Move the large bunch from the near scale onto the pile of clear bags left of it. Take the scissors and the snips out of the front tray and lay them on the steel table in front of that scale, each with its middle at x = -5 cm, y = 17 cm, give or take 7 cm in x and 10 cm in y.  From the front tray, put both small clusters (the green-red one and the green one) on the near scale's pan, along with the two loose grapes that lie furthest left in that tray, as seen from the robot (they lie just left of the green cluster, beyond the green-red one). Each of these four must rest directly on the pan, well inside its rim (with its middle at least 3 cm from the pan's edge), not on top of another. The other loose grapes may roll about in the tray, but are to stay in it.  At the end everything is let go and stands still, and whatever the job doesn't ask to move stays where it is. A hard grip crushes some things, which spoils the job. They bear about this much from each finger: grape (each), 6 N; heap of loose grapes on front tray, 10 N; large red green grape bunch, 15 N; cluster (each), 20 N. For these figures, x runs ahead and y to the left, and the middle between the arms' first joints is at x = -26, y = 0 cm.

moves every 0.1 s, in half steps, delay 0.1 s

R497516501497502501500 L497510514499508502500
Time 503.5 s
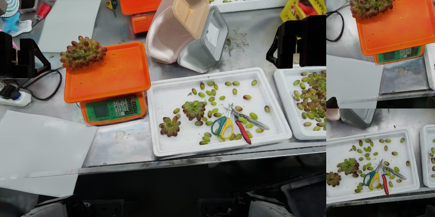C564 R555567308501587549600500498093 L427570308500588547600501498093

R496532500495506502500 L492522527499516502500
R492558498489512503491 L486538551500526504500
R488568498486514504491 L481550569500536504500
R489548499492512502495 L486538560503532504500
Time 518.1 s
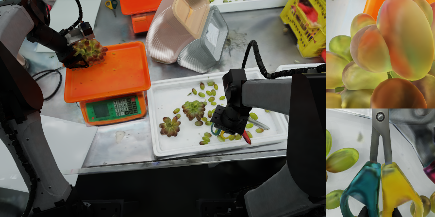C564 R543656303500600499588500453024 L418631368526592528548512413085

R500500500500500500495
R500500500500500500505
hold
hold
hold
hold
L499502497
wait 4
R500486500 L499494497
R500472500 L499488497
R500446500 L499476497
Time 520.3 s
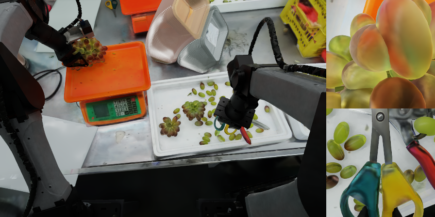C564 R543643303499600497588499453024 L418629368527593526548511413085

R501466503 L498454499
R500464504 L500454500
R499462506507500499500 L499452502
R500464509507500499500 L498452504505498503500
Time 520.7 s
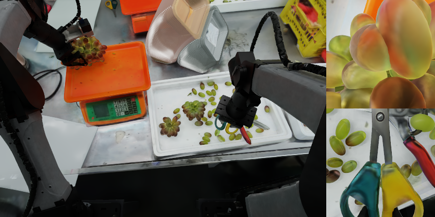C564 R543640302499600496588498453024 L418628367527593526548510413085

R501470507507500499500 L496454503505498503500
R501478507507500499500 L496460503505498503500
R502482505507500499500 L497464501
R501482507507500499500 L497464501
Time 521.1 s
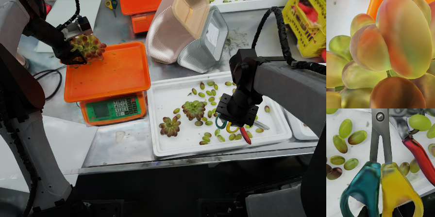C564 R543638302499600496588498453024 L418626368527593526548510413085

R501482507507500499500 L497464501505498503500
R501482507507500499500 L496464503505498503500
R501484507 L496468503505498503500
R501490507 L496474503
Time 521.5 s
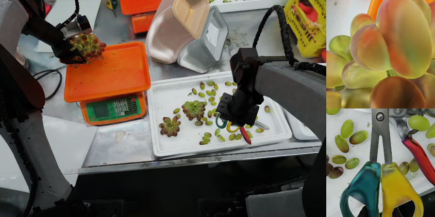C564 R543636303499600498588500453024 L418624368527592527548511413085

R500496504 L497482501
L498484499
L497484501
L497484501
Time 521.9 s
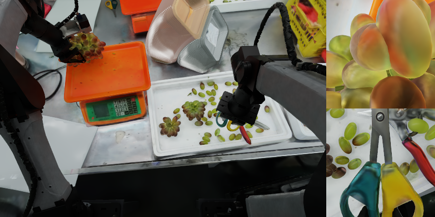C564 R543636303500600499588500453024 L418624368527593526548511413085

L497484501
R485500499500492500500 L491480488
R467502498499482502500 L486480476
R444502495501468503500 L475482454502498501500
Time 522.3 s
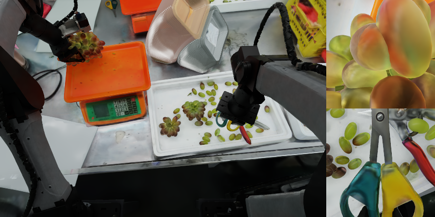C564 R542636303500600499589500455024 L418621367526592528549512413085

R427500492501458503500 L460488440500496500500
R423502490500454504500 L447500430500494500500
R425502491502456505500 L440506429
R445502493500466504500 L456512447502498501500
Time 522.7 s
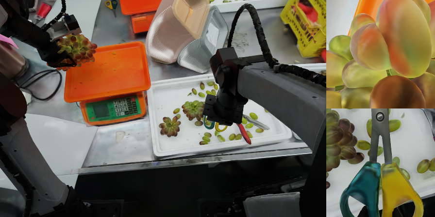C564 R530636302499600499597501476024 L411617355524593528553511416085

R446502496502466505500 L461518450
R442502498502466505500 L463524446503502499500
R444502499502466505500 L468526446
R439504499502466505500 L461524438501500498500
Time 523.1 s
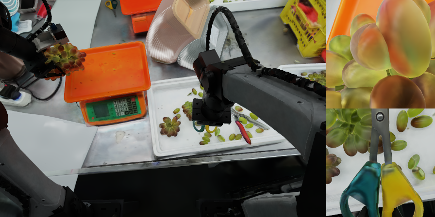C564 R522635301498600500600502493024 L405618345523593528555511417085

R437506498500464504500 L457522436
R443510496498466504500 L466522441504502497500
R440512497497466505500 L465524438502502496500
R438512496497464505500 L466526436503502495500
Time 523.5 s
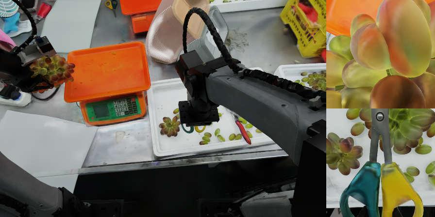C564 R515634301497600500600503508024 L398618336520593530558513419085

R443512496498466504500 L472528442501502494500
R437510495498464504500 L472530437499502493500
R435512494498462504500 L472530435499502493500
R442512494497466505500 L479532441500504491500
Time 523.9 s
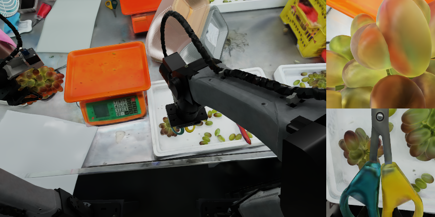C564 R505634300496600500596504527024 L390619325518593531560514421085

R440516493497464505500 L478540436500504491500
R436520493497462505500 L478548436500504491500
R442520494498466504500 L486546447501504489500
R436524493497464505500 L486556447501504489500
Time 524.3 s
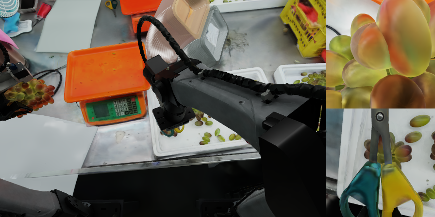C564 R498635299495600499591505541024 L385621316517594531562514423085

R431526492497460505500 L486562447501504489500
R441524495497466505500 L494556456501506489500
R436528493497462505500 L492566455501504489500
R436530493497462505500 L495570459501504489500
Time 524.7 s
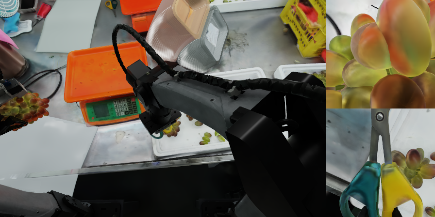C564 R489637299494600498582506557024 L380627308516594531564514424085

R443530492498468504500 L501568464501504489500
R444534490498468504500 L503568465499504488500
R450532491498472504500 L505566473500506487500
R454532493497472505500 L509568475499506486500
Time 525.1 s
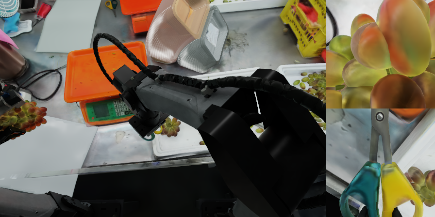C564 R480640298494600497571506570024 L375632303514593533564517425085

R458530493497476505500 L513570475498504483500
R467526494497480505500 L521570477497504480500
R470524493496484503500 L526570478495504479500
R473524492496484503500 L527566480495504479500
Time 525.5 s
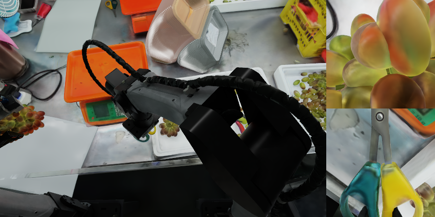C564 R476642298493600497565507576024 L373634301512593534563519425085

R471524491496486503500 L527566480495504479500
R473524490496486503500 L527566480495504479500
R473524490496486503500 L528568478496502478500
R475524491496486503500 L530566478494502477500
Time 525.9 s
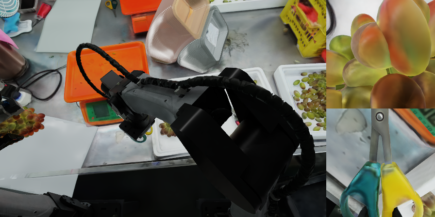C564 R473643298493600497561507579024 L372636300511593534563520425085

R480522491496490503500 L531560480494502477500
R486520492495492502500 L534556484496504478500
R488518493495494502500 L535552485496504478500
R489518492495496502500 L535552485496504478500
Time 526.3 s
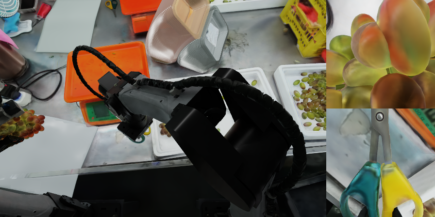C564 R472644298493600497558507581024 L371637300511593534563520425085

R490518493495496502500 L537552486494504477500
R491518491495496502500 L537552486494502477500
R493516492 L534546487495502479500
R494510494 L526530489497502485500
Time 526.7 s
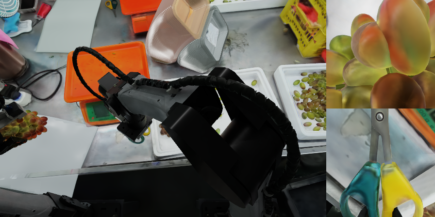C564 R471646297493600495557509582024 L374642299517593533564515424085

R495504497 L512510495499502493500
L504500500
hold
hold
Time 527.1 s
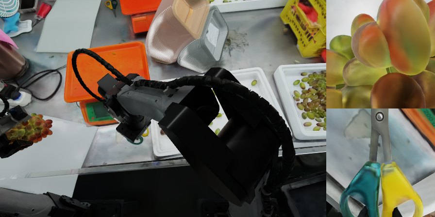C564 R470646297491599494556510582024 L375644298520592533564513424085

hold
hold
R496518498 L501508498
R492536498 L501518498496498498500
R490550497 L501528498
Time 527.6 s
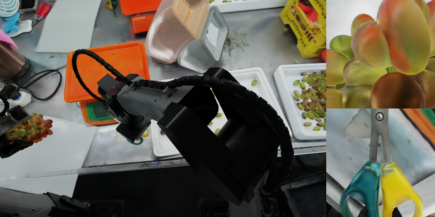C564 R470647297492599494556510582024 L376644298520592533564513424085

R495554497 L501534498
R498548499 L501534498
R501538498 L498528499
R501532498 L497524501
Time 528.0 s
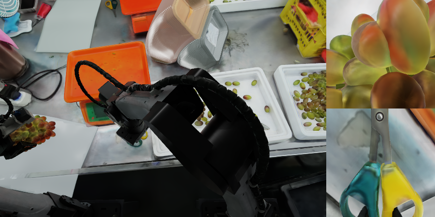C564 R468655297492599494555510583024 L376648298522592532564511424085

R504528497 L496520503
R506528497 L497518501
R508528498 L500518500
R512530499 L500518500
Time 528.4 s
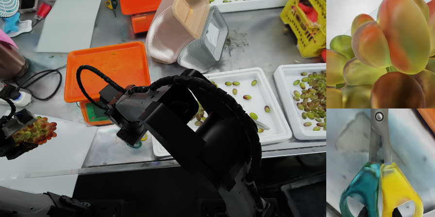C564 R467658296491599493554511583024 L376650298521592532564512424085

R513530500502504496500 L501518498
R513526500502504496500 L501516498
R513520500501504494500 L501512498
R515516501501504494500 L500510500
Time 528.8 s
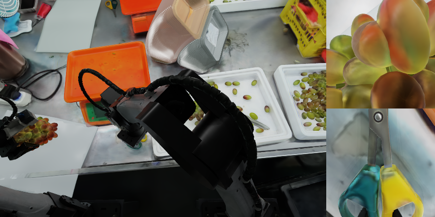C564 R467660296490599494554511583024 L376651298521592532564512424085

R515514501501504494500 L500508500
R515512501501504494500 L501508498
R515510501501504494500 L501508498
R513510500500504496500 L501506498
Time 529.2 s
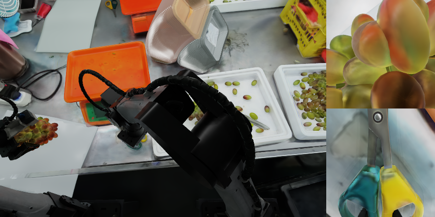C564 R467660296490599494554511583024 L376652298521592532564512424085

R514510499500504496500
R512508499
R509504500
R505500503
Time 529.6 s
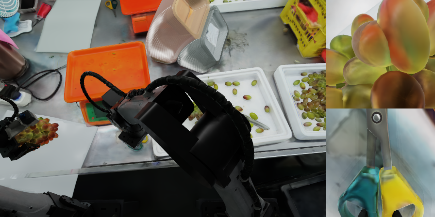C564 R468662296491599494554511583024 L376652298521592532564512424085

R504498502
hold
R502498501501502498514 L499500497497500501509
R502498501501502498511 L499500497499500502509
R501498498498500499507 L499500497499500502506
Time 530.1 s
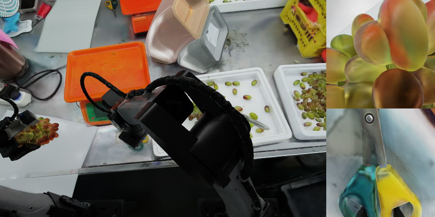C564 R468662297492600495556508583032 L376652298521592532565512425090

R497498496
R496498495
R493498496
R494496499
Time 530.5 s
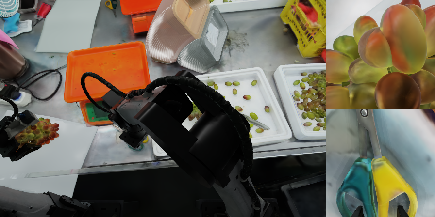C564 R469662296494600495557508582036 L376652298521592533565512425093

R493496501
R493496501
R491496500
R493496501
